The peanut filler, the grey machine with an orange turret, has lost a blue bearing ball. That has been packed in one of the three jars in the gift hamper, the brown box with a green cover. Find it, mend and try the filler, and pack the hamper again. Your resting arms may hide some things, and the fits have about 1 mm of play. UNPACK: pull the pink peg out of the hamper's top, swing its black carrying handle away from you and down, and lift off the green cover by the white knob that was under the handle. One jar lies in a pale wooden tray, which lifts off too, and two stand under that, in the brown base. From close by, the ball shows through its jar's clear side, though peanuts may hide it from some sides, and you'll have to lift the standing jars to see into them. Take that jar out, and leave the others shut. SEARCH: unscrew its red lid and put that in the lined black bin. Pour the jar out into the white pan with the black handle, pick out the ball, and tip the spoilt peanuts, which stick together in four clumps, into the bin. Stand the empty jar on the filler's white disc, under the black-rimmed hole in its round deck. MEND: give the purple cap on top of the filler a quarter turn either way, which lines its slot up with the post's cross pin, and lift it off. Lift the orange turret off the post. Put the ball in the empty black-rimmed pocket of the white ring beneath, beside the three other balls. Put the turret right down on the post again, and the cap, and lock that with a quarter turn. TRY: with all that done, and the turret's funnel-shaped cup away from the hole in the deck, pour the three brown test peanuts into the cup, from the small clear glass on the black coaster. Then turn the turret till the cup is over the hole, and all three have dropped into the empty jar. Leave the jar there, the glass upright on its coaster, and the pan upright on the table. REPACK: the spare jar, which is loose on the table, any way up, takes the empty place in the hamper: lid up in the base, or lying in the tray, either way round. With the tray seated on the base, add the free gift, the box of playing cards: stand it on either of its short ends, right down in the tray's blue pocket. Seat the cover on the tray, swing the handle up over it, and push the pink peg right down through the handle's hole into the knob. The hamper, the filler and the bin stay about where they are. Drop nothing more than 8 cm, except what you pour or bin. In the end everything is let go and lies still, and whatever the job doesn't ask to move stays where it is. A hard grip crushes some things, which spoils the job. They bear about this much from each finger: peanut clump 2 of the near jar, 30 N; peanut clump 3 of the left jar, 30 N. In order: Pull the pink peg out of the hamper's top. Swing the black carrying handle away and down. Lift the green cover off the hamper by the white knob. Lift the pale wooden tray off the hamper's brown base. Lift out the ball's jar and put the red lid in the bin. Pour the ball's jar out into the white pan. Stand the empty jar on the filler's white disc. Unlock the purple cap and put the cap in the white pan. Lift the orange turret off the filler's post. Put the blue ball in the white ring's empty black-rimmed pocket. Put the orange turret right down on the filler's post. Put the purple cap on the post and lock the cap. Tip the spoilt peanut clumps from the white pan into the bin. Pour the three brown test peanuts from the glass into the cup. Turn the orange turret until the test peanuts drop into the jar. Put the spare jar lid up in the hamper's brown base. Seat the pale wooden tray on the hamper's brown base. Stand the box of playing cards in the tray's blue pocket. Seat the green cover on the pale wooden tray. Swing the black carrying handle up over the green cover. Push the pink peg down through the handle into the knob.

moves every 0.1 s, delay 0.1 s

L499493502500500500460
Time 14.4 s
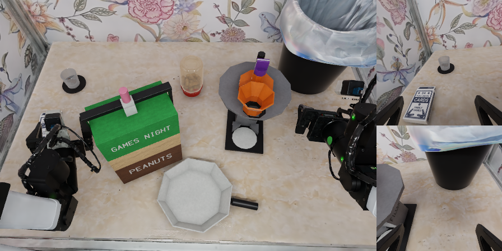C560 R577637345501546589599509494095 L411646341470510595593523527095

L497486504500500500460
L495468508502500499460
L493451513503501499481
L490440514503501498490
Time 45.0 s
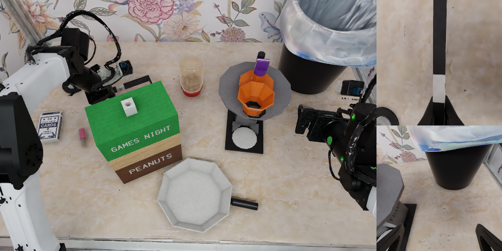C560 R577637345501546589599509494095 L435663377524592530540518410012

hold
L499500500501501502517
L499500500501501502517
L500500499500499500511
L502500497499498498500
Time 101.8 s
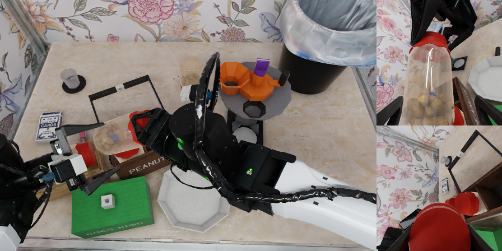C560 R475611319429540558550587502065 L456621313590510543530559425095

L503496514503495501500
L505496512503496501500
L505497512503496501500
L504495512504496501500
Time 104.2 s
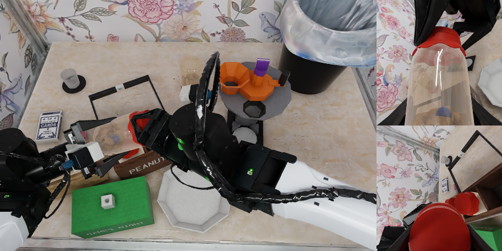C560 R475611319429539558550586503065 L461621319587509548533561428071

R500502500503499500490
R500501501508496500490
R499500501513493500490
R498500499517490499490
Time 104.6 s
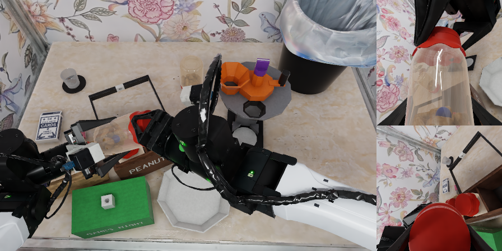C560 R475611319428537559549587506065 L461621319587509549533564430071

R497500499521487498490 L500501499496501499490
R497500499524485497490 L500502498494501498490
R496500498525485496490 L500503498494501498490
R496499498526485496490 L500501499495501498490
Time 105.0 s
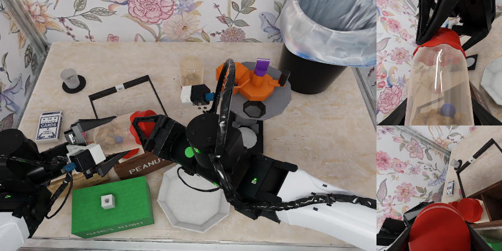C560 R475611319422525557546585526065 L461621319587509548532564431071

R496498498527485496490 L500500499496501498490
R496498498528484496490 L500500499497501499490
R495498498528484497490
R495498498528485497490
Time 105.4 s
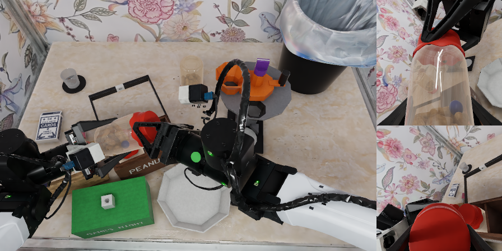C560 R475611318416516552543578546065 L461621319588509547533561428071

R495497499528485498490 L499498502
R495497498528485498490 L499498502503499502490
R495498498527485498490 L499498502504499502490
R495499497527485498490 L499500502504499502490
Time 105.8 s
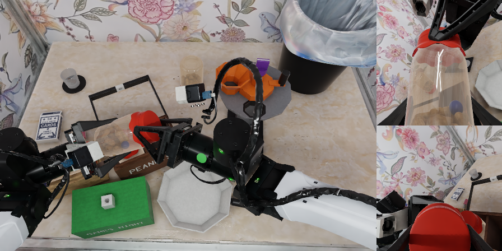C560 R475610318409505542536563569065 L461621319588509547533559426071

R496499497527486499490 L499500501503499502490
R496499497528486499490 L500500501503499502490
R496500496528485499490 L500500501503500502490
R496499495528485499490 L500500500503500501490
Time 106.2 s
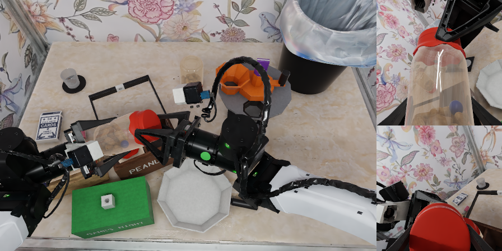C560 R475610318406499533528549582065 L461621319588510547533559427071

R497499495528485499490
R497499494528485499490
R496500494528485499490
R495500494528485498490
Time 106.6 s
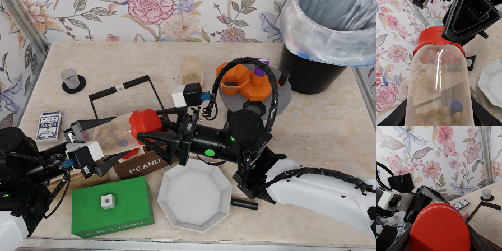C560 R475610318402493521518530594065 L461621319587509548533561428071

R494501494528484498490
R495501494528484498490
R495502494527484498490 L501503499
R496503494527484498490 L501503499
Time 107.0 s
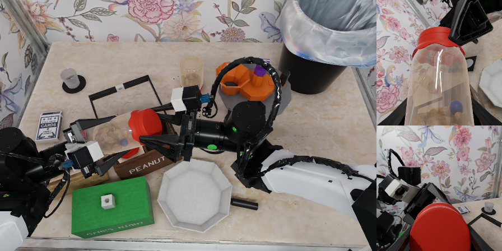C560 R475609317401490507506508599065 L461620319587509548533562429071

R496503494527484498490 L501504499
R497504494527484499490 L500504499
R497504495526484499490 L500505499
R497504495526484499490 L500505499
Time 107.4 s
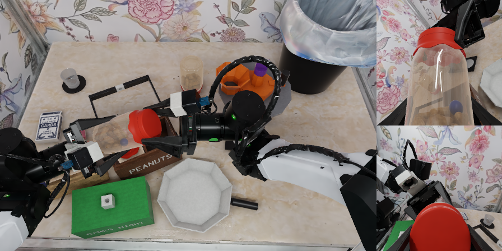C560 R475610316401491491492483598065 L461620319587508548533563430071

R497504494526484499490 L500504499
R496504495526485499490 L501503499
R496505496526485499490 L501503499
R495506495524486499490 L501503499
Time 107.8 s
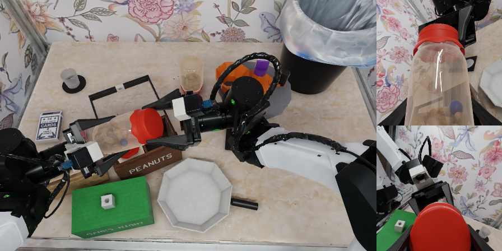C560 R476609316403496477481462590065 L460620320587508548533563429071

R495507495523486499490 L500503499
R495507495518488500490 L500503500
R495507496515490500490 L500503500
R495506496510493500490 L500503500
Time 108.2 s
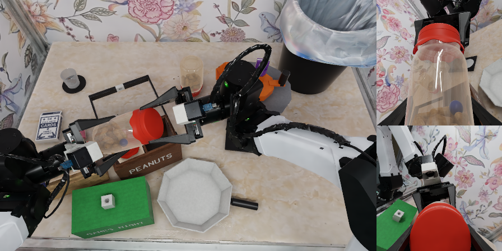C560 R476609316405501469473448581065 L460620319587508548533562429071

R495506496506494500490
R497503497504496500490
R499501498503496500490
R501499498503497500490
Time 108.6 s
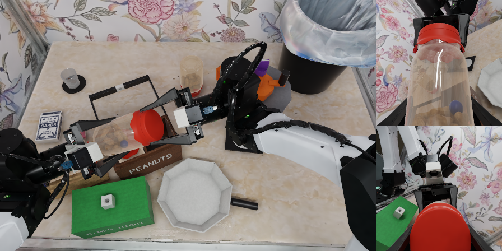C560 R476610316406503466471444578065 L460621319588509547533561428071

R504497499503497500490 L499499502
R506495499502497500490 L499498502
R506494498502497500490 L500497501
R507492497502497500490 L500497501
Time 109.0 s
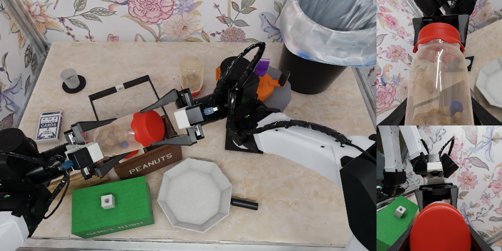C560 R477611316406503466470444577065 L461622319588510547532560427071

R509491496502497500490 L499496501
R508491496502497500490 L500496501
R506492495502496500490 L500496500
R504494495502496500490 L500496500
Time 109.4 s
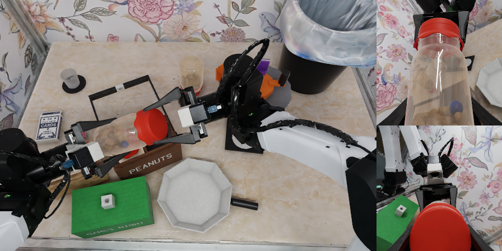C560 R478610316406503466470444577065 L460622319587510547533560427071

R503494495502496500490 L500497500
R503494495502496500490 L500497500
R502494495501496500490 L500497500
R502495495501497500490 L500497500
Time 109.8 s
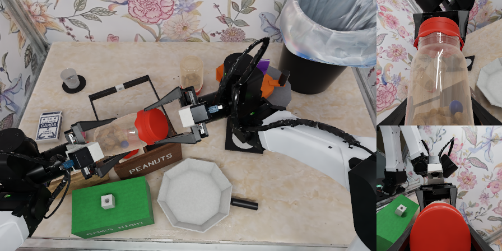C560 R478610316406504466470443577065 L461622319588509547533560427071

R501496495501497501490 L500498500
R501497497
R501498498
hold
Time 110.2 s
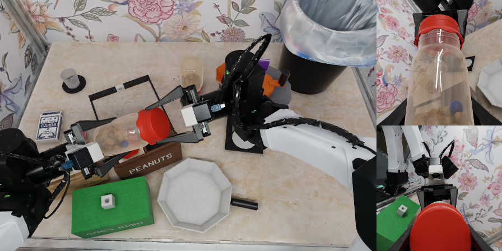C560 R479609315407504464469443576065 L461621319588509547533561428071

hold
hold
hold
hold
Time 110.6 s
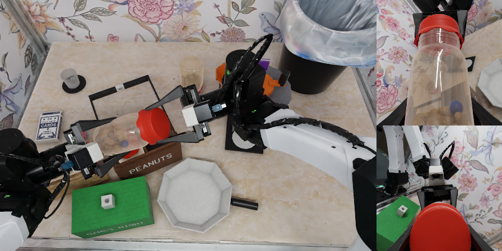C560 R480608315407504464469442575065 L461621319588508547532562428071

hold
hold
R504499500
R508496500
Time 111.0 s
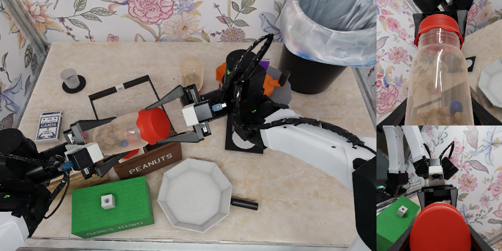C560 R480608315407503464468442575065 L461621319588508547532562429071

R514493500
R519490500500501499490
R522488500500503499490 L503500497497498500490
R525492504498505498490 L507496492497498500490
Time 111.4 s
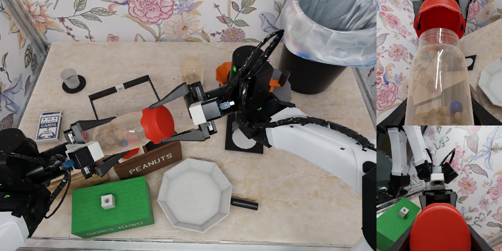C560 R484602313408503461468439572065 L460622320586510549534560428071

R530497513496509497490 L513492486494494499490
R535501518494512495490 L515490483491491498490
R527507516493510495490 L510493488491491498490
R527507520493512495490 L506498493488489497490
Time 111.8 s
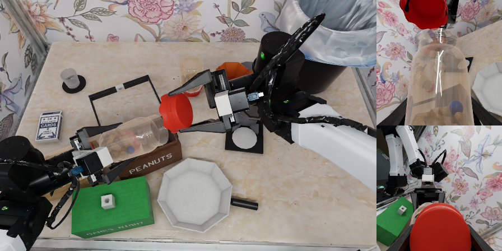C560 R494595316405503469474436573065 L466620313585513551536557426071

R527507524492514495490 L504500497486487497490
R531506529492517495490 L507497495485487496490
R534502534494520496490 L508492494486487495490
R532501536495521496490 L506487496487485493490
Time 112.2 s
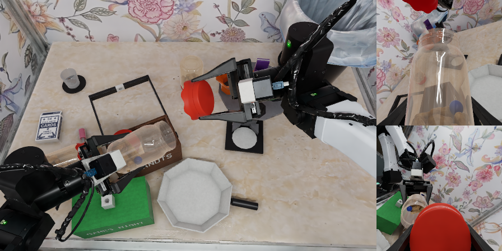C560 R503593322402503480482438577065 L469623310580523556543545421071

R529502538495521496490 L505489497488485493490
R528503542494523496490 L506492497487484492490
R529503544495523497490 L507493497487484491490
R529503543495523497490 L507491498488484491490
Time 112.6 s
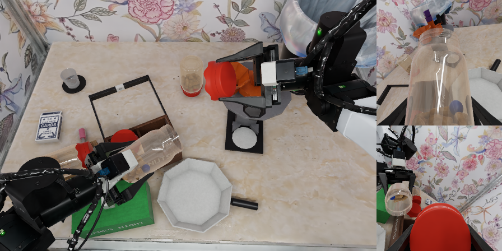C560 R511591329400504494493439579065 L473625307574530560551533420071

R530502545494523497490 L508491498489484490490
R531502546494523497490 L510492497490484489490
R532504547493523497490 L512494495490484489490
R524510538492518497490 L507492500493486490490
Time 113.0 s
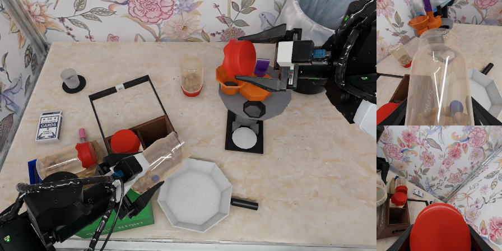C560 R522586340401505515508437577065 L478629301569537562560520422071

R524514539490518497490 L507493499493484490490
R527516543489518498490 L509494496494483489490
R535516549489520498490 L515498489493484488490
R529518542490518498490 L510495495495486489490
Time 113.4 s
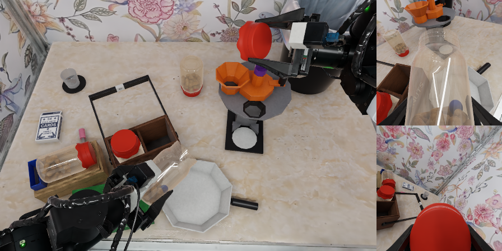C560 R529584348404505527518437576065 L482634296563543564566512426071

R530518541489517498490 L506497495495482489490
R531517541489517498490 L506500491495480489490
R538515546489519498490 L511503482494480488490
R532519539490516498490 L507498490496483488490
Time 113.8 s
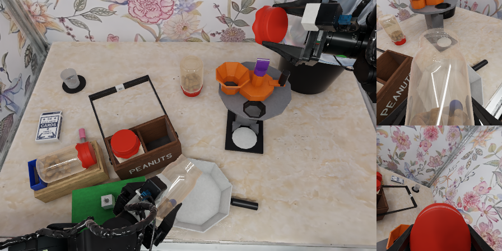C560 R537582357408507539527439574065 L485640289556548568574507433071

R532521538489516498490 L502499491497480488490
R534522540489517498490 L500500488497478488490
R541520545490519498490 L503505480497478489490
R535521538490517498490 L501502487497481490490
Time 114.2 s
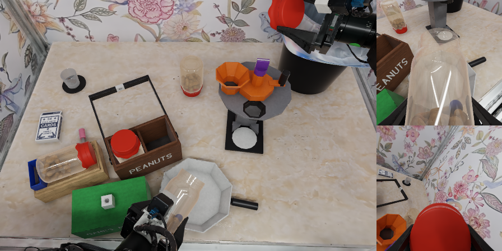C560 R545581365413508549535440572065 L488645282548550572582504443071

R535523537490517499490 L497503490498480490490
R536523538490518499490 L496504489499479490490
R543522543490521499490 L499509483499480492490
R537523537490518499490 L497506489499484493490
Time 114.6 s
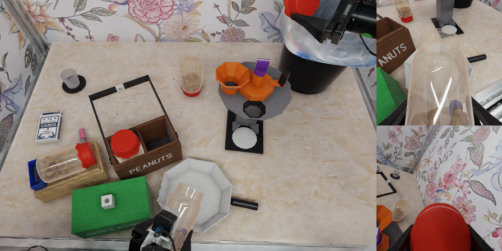C560 R554580373420509559543441568065 L489649275538552577590499456071

R538525536489519500490 L495503494500484493490
R539526538489520500490 L495502496500484493490
R543526541489522501490 L500504492501486494490
R548527544490524501490 L501505493500488496490
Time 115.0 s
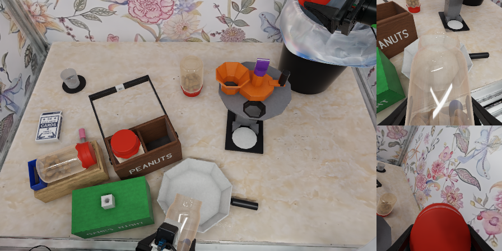C560 R562580380429511569552442563065 L490652271530553579595494468071

R550529544489525501490 L500503498498489497490
R550528543490525501490 L501502500497490497490
R551528543490524501490 L501502501494490499490
R552530542491522501490 L501505502491490501490
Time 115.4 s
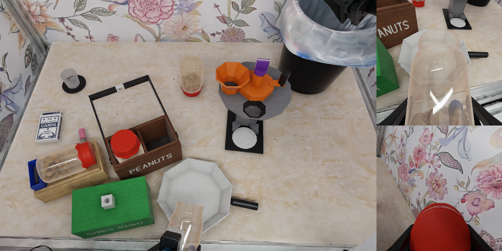C560 R572580389440512579562444555065 L492653269527554580596490475071

R554531543491522501490 L501505504488490503490
R543532533491517501490 L499505503491493503490
R539532529490515501490 L500504503487492504490
R536531527491513501490 L501504502483491505490
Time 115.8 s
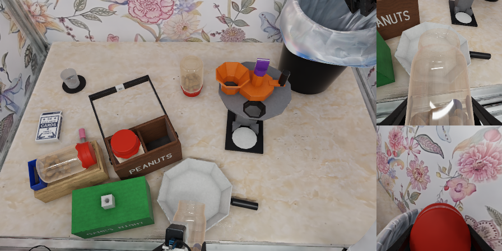C560 R583582398453513587570445546065 L494654269520563575598487484071

R530528523492511501490 L504500505478489504490
R525531517492509501490 L504497504476489504490
R519532512491508501490 L502497504474490505490
R516530511492507501490 L501497503474491506490
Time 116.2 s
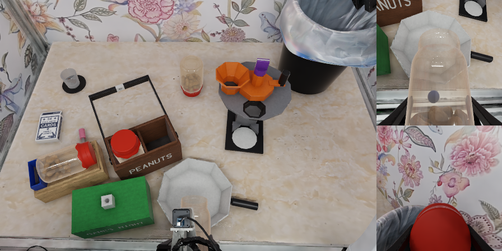C560 R587582401456513589571445543065 L498652272514576564599483499071

R516529511492507501524 L500497503473491505490
R516529511492506501524 L499497503473491504490
R514527510493505501517 L498496503472492503490
R511520507495504501500 L498496503472492502490
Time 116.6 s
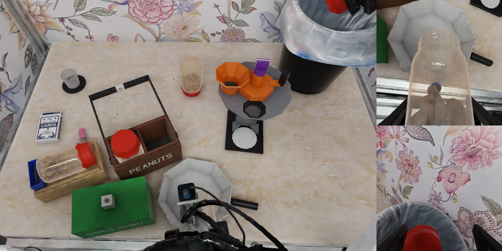C560 R589587403459517590573448543087 L502648276508590542597484516071

R505508502498502500500 L498495503472492501490
L499495503472492499490
R498497499 L498494504472492498490
R498497498 L498494504472492497490
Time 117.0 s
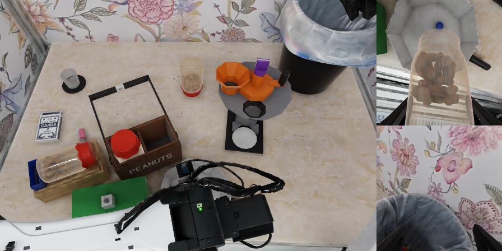C560 R591590404462519590575449543088 L503645280508598520594486531071

R498497498 L497493505472492495490
R498497498 L497492505472492494490
R498497499 L497492504473493493490
R498497499 L498492502475494493490
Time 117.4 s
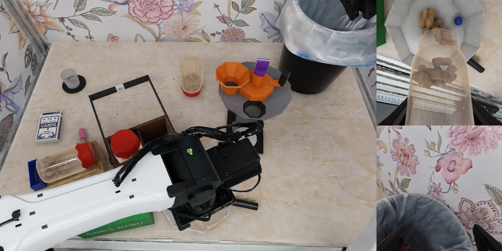C560 R591590404462519590575449543088 L503642286513599501590488543071

R498497499 L498494499478496494490
R498497499 L498495497481497495490
R498497499 L498496497483497495490
R498497499 L498496497485497496490
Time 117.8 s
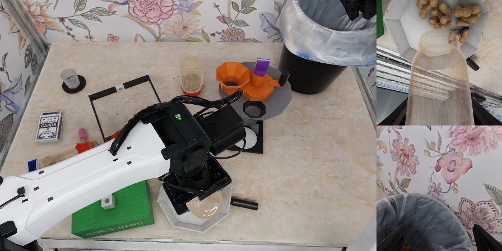C560 R591590404462519590575449543088 L503640289520597485586490550071

R498497499 L498496498486497496490
R498497499 L499496499487497496490
R498498499 L499496499487497496490
R499498499 L499497497490498497490
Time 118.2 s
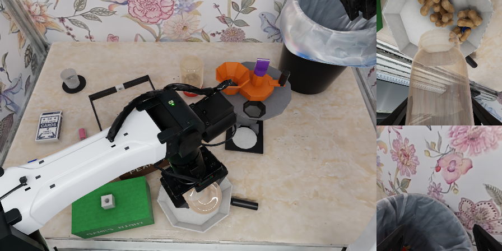C560 R591590404462519590575449543088 L502639291524594477583492555071

R499498499 L500498495492499498490
R500498499 L500499494493500499490
R499498499 L500500494494500500490
R500498499 L499500495495500500490
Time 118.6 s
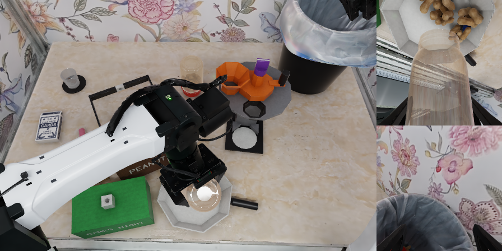C560 R591590404461519590574449543088 L502638291526593474583492556071

L499500496495500500490
L499500497496499500490
L500500498497499500490
hold
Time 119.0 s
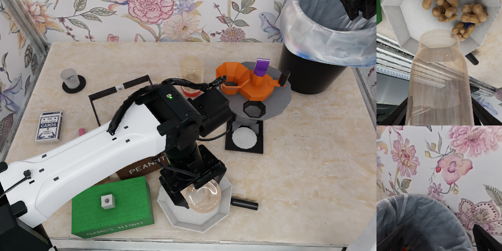C560 R591589404461519590574449543088 L502638290526592471583494556071

hold
hold
hold
hold
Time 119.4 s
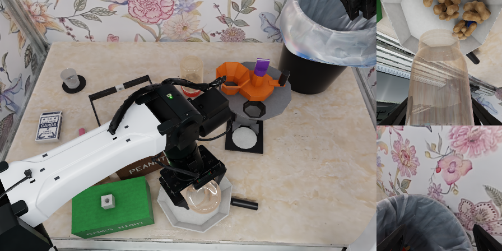C560 R591589404461519590574448543088 L502638290526592470583495556071

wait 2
R496500494498501501500 L502500504504500500490
R492500488496501501500 L505500507508501499490
R486498476492502502500 L508500511514501497490
R482496468488504503500 L511500514520502496490
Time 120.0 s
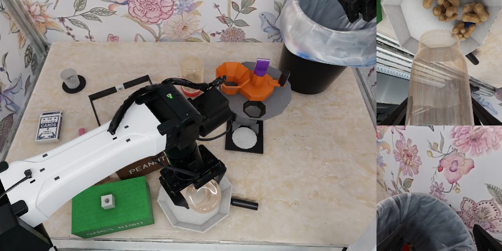C560 R590590401461521590575450544088 L502638291526592472583493556071

R482498471488504504500 L510499513520501495490
R480502470485504505500 L508496511521501495490
R482509469481506507500 L508493512522501493490
R484517471478506507500 L507492513522500493490
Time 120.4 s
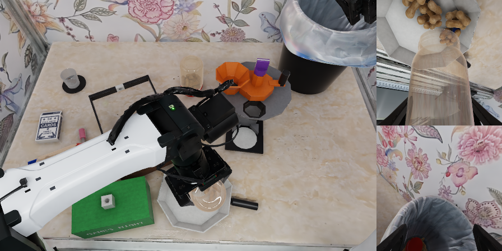C560 R583584391461526589576454546088 L505640292529595485584483552071

R482517467477506508507 L507492513523500493490
R482516464476506508507 L508492514524500493490
R482516463476507508500 L509492515523500493490
R481516461477507508500 L510491515523499492490
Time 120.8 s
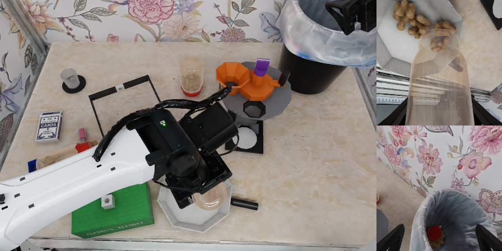C560 R577584380462538585580467550094 L506640294532595500584472547071

R481515460477506509500 L510490516523499492490
R481516459477506509500 L510489515524499491490
R488516471481506507500 L509487514520499492490
R487518470481505506500 L509486514520499492490
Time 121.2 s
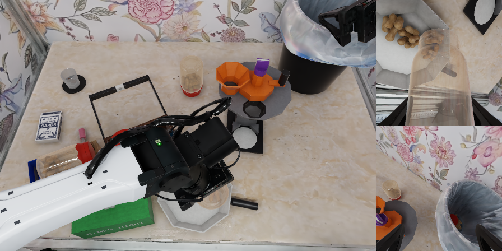C560 R570583368461548579583481552094 L507641296535592515583462541071

R485519468480505506500 L510485515521499491490
R481519462479505507500 L509486514523499491490
R486516469483505505500 L508486513519499492490
R486516468482505505500 L510483514521499492490
